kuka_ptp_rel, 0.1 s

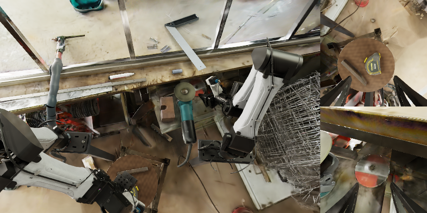R joints -14 134 20 65 -41 -37, 307 -279 33, 63 53 -57, 64 -77 -1, 69. L joints -125 106 40 -7 -2 -6, -176 56 67, -14 -26 -96, -88 48 0, 91. Camera -101 -67 823, 37 2 -93, 6 -100 0

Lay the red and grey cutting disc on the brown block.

R: PTP_REL {A1 -0.02, A2 0.18, A3 0.08, A4 0.17, A5 -0.08, A6 0.04}
R: GRIP(67.8)
L: GRIP(91.8)
